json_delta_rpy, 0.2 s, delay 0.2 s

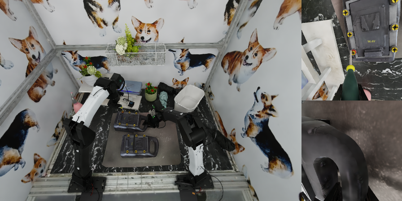R 355 -25 39, 4 67 -75, -9 -74 -67, 32. L 412 140 212, 26 -3 -96, -91 32 -26, 19. Camera -127 -58 880, 65 -1 -76, -2 -100 -1

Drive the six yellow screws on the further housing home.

{"right": {"grip": 0.00}, "left": {"rotation": {"roll": -5.5, "pitch": 2.3, "yaw": 21.4}, "grip": 0.00}}
